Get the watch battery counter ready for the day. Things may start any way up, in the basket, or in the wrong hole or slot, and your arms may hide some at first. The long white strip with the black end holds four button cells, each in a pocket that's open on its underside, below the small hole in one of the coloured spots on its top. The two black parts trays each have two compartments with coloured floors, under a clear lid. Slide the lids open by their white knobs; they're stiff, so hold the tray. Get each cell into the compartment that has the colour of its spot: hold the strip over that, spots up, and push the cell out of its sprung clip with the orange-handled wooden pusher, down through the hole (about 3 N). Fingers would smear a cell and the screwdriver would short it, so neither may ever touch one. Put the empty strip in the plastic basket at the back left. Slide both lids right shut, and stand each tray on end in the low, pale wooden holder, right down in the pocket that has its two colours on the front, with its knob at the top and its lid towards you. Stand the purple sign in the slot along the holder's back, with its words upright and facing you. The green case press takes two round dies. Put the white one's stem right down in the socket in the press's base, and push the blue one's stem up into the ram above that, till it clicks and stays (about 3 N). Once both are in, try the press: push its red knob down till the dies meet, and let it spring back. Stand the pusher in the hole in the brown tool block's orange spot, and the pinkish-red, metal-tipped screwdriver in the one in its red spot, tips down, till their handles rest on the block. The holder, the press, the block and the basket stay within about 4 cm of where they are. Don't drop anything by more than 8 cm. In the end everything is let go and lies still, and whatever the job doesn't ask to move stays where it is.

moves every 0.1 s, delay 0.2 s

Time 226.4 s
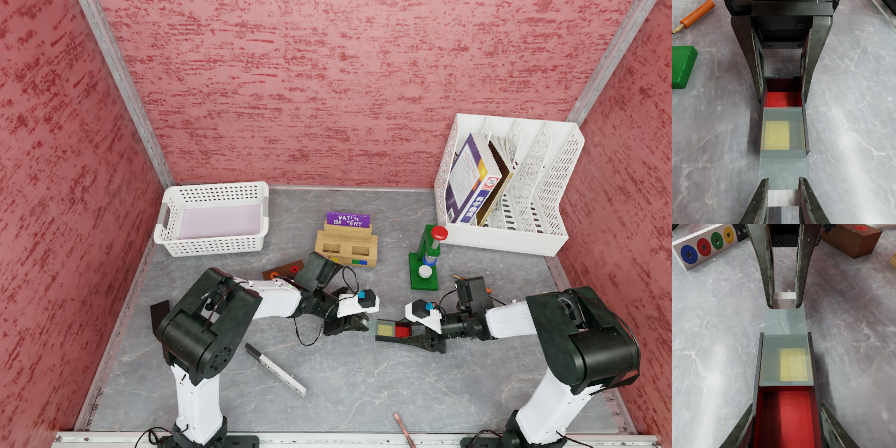C551 R544721344414551511512499599044 L523714346581559492489502401022

L483501497
L484501498
L483501499
L483501499
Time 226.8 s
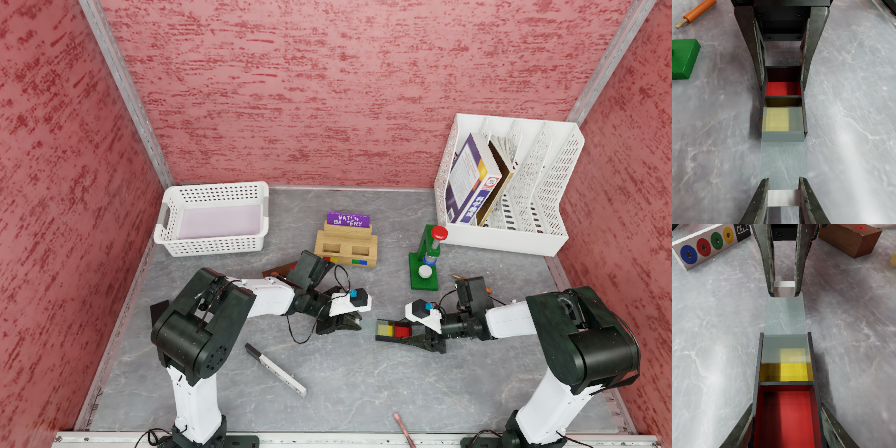C551 R544721344414551511512499599044 L519714347581558492489502401022

L483501500
L485500500
L487500499
L490500499
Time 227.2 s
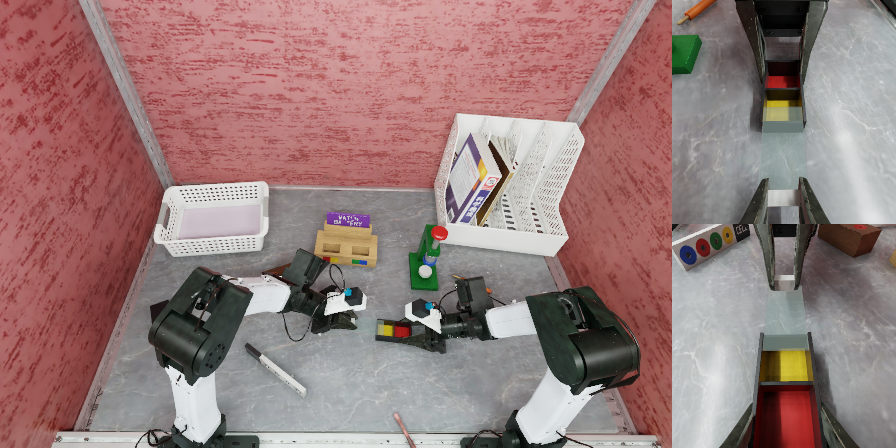C551 R544721345415551511512499599044 L517714347581558491488501401022

L491500499
L492500499
L492500499
L492500499
L492500499
L492500499
L493500498
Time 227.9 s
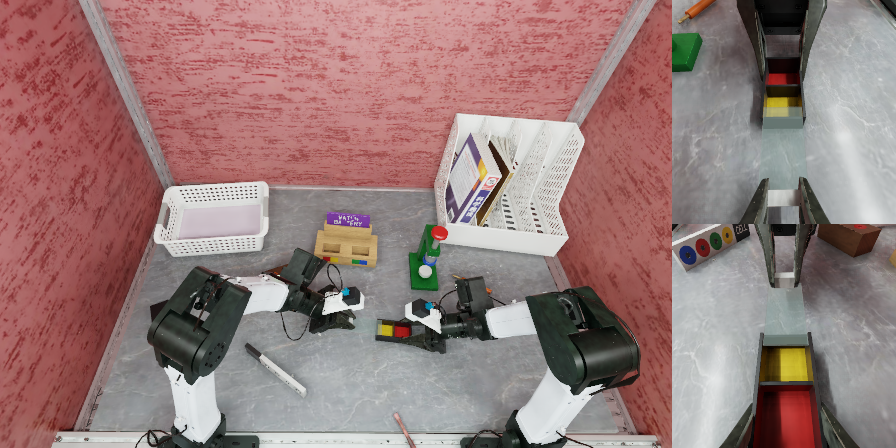C551 R544721345415551511512499599044 L516714347581558491488501401022

L495500498
L497500498
hold
hold
